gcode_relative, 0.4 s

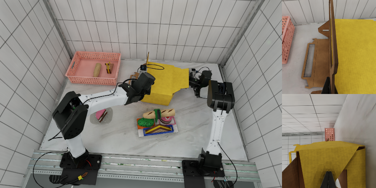R 545 -207 70, 49 87 -8, -6 -6 -100, 0. L 393 14 174, 82 -9 -57, -11 -99 0, 2. Camera -145 0 856, 56 3 -83, 5 -100 1

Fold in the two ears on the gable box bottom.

T1 G91 G1 X0.7 Y10.2 Z-5.1 A0.1 B0.3 C0.8 S0.0
T2 G91 G1 X0.1 Y0.4 Z0.1 A0.1 B-0.1 C0.1 S0.0
